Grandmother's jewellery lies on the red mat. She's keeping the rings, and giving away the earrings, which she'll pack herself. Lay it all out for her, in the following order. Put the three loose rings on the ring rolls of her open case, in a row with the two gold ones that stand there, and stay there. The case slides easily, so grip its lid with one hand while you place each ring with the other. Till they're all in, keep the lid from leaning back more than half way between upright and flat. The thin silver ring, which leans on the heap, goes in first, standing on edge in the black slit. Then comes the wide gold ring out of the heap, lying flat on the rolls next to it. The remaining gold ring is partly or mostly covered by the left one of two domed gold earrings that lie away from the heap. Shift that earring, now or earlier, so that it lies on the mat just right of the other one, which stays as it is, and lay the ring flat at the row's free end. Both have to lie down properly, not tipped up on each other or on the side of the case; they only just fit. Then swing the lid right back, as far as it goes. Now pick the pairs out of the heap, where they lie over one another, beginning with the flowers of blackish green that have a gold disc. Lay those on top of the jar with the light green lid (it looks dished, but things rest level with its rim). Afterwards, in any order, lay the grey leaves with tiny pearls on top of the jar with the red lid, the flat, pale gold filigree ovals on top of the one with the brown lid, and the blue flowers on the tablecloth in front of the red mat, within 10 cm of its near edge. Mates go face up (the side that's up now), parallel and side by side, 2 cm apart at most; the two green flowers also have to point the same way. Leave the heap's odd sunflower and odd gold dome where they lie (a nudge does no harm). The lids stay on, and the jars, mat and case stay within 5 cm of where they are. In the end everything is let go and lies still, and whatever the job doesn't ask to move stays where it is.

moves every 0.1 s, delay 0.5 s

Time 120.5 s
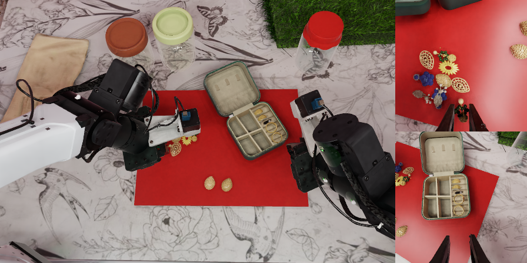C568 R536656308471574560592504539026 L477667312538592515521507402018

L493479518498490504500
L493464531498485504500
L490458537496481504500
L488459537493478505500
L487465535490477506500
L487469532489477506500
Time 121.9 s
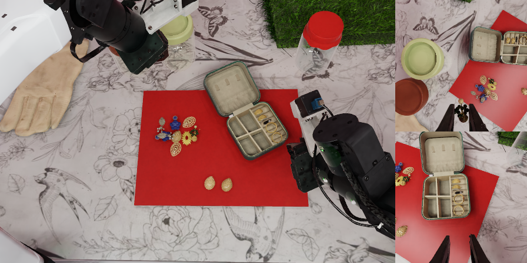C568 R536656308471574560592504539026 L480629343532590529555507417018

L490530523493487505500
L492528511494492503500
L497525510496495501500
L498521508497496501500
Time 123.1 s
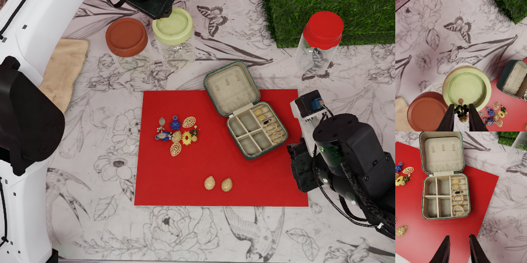C568 R536656308471574560592504539026 L480634366521594528579500439018

hold
hold
hold
hold
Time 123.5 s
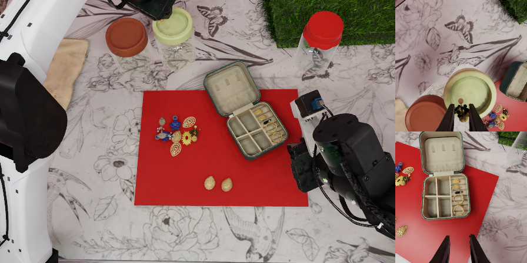C568 R536656308471574560592504539026 L479637368520594527580500440018

L499502499
L499503499
L499504499499500501500
L499503500
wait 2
L499501500500500501514
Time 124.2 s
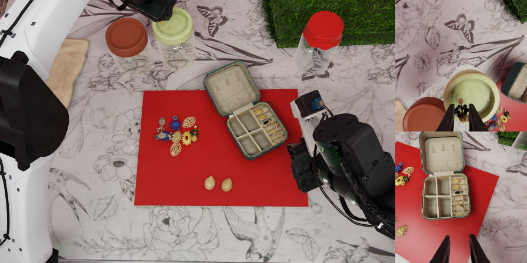C568 R536656308471574560592504539026 L479639368520595526581499441018

L500501500499500501508
hold
hold
hold
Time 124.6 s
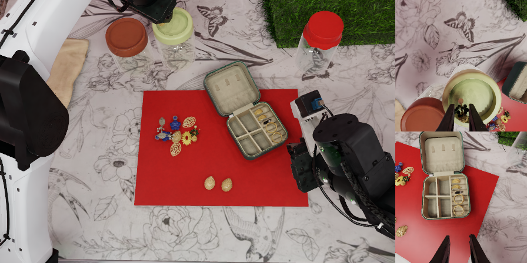C568 R536656308471574560592504539026 L479639368520595526581499441018

L500498499
L500497500
L500479499505500499500
L500461498509500497500
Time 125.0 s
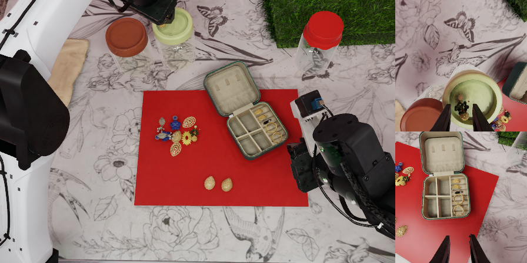C568 R536656308471574560592504539026 L479640368520595525581499441026

L499462490509499498500
L497463483509497500500
L502468468508494500500
L511475458507492500500
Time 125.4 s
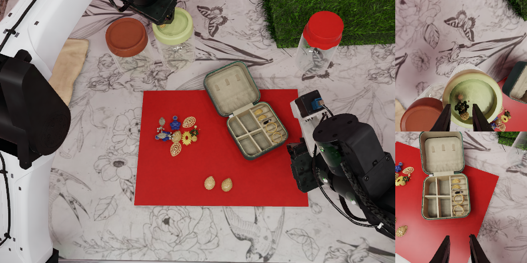C568 R536656308471574560592504539026 L479640368519595525581499441026

L518485450507491499500
L520490450508489498500
L516505457508487497500
L513517465508486497500
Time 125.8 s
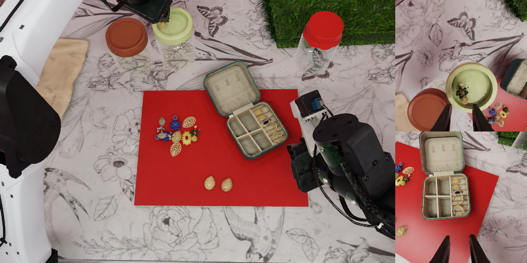C568 R536656308471574560592504539026 L477635365518594528582502443026

L511531472508486497500
L511538476508487497500
L512539478509487496500
L514537480511487495500
